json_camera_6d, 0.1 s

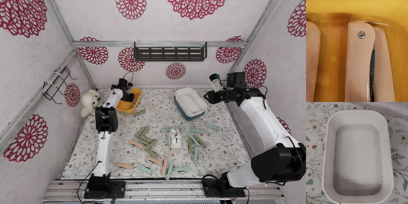R 320 -36 711, -26 -4 97, 93 -28 24, 35. L -182 -19 1013, 20 25 95, 96 16 -24, 22. Camera 792, 1 -64 -77
{"right": {"position": [0.320, -0.036, 0.711], "rotation": [-0.256, -0.960, -0.111, 0.932, -0.276, 0.237], "gripper": 0.035}, "left": {"position": [-0.182, -0.019, 1.013], "rotation": [0.218, -0.954, 0.208, 0.955, 0.165, -0.245], "gripper": 0.022}}

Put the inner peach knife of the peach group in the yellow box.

{"right": {"position": [0.320, -0.036, 0.711], "rotation": [-0.255, -0.960, -0.111, 0.932, -0.275, 0.236], "gripper": 0.035}, "left": {"position": [-0.183, -0.028, 1.015], "rotation": [0.216, -0.962, 0.168, 0.958, 0.176, -0.225], "gripper": 0.000}}
